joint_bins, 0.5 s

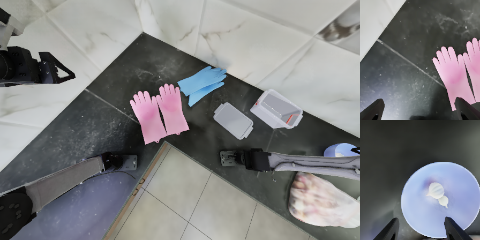R joints -94 126 118 -70 -11 -52, 2 -786 129, 19 -21 -96, -67 -75 3, 60. L joints 13 76 99 -84 7 10, 272 357 318, 47 0 -88, 3 -100 2, 92. Camera 55 5 566, 28 -3 -96, -4 -100 2

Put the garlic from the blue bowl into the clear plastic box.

126 141 144 128 127 141 167 128 128 128 128 128 128 255
